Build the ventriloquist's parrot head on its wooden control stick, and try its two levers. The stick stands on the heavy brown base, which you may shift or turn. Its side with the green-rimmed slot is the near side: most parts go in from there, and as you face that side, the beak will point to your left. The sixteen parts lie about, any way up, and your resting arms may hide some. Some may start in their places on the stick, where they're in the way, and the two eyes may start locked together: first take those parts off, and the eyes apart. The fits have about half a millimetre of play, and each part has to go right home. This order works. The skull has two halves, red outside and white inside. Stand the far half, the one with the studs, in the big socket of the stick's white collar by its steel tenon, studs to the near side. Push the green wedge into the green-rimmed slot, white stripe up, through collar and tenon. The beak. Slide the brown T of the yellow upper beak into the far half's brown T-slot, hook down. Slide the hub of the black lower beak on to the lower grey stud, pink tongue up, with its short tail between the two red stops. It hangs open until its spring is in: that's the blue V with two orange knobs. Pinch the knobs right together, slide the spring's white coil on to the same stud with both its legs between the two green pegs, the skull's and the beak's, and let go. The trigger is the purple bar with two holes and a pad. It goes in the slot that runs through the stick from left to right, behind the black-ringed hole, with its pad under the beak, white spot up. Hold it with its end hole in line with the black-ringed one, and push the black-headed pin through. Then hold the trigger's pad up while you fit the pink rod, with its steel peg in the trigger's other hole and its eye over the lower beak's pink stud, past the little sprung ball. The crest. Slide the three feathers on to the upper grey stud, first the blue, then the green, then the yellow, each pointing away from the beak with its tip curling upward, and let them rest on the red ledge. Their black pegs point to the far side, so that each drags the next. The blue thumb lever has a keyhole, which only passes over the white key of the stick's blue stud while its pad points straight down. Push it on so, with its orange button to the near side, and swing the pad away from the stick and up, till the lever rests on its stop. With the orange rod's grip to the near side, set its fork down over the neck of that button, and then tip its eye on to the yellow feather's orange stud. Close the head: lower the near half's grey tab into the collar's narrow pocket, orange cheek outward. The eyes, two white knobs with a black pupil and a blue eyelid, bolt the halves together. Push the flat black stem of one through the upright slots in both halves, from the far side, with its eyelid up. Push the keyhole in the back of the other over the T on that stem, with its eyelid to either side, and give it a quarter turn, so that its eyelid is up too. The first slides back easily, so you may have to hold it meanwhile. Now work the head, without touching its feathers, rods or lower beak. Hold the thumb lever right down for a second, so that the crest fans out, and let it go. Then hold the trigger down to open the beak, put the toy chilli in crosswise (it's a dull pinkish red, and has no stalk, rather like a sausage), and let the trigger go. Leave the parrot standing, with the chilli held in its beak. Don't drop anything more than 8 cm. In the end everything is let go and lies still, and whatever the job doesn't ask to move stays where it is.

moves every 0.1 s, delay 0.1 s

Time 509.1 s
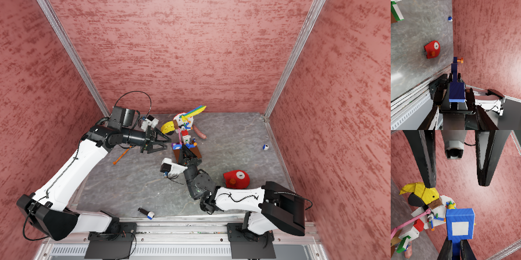C551 R486645349469481593545411497007 L473638345589544509544410499042

L500497501
L500498501
hold
hold
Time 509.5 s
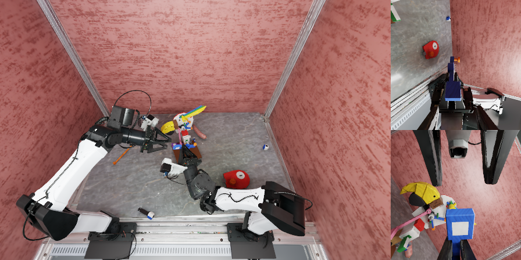C551 R486646349469481593545411497007 L473637345590543508544410498042

hold
L505505500
L510510499
L509510499500498501500
L509515500498497502500
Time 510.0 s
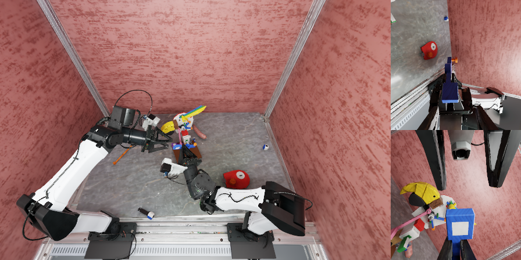C551 R486646349469481593545411497007 L475637345590542508543410495042

L507514503498496502500
L508514503498496502500
L505513503498496502500
L505512504498496502500
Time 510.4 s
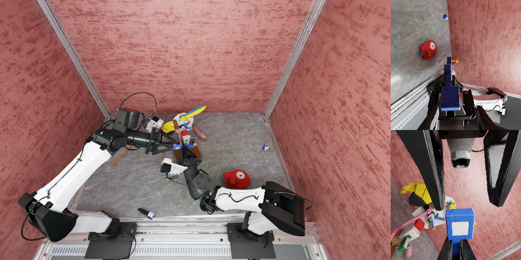C551 R486646349469481593545411497007 L478639344590542507542410494042

L505512504498496502500
L506513504498496502500
L507514504497496503500
L504513504497496503500
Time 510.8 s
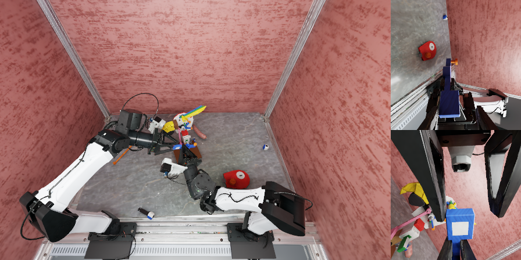C551 R486646349469481593545411497007 L480640344591542508542410494042

L502512504497496503500
L501512504497496502500
L500512504497497502500
L500512504497497502500
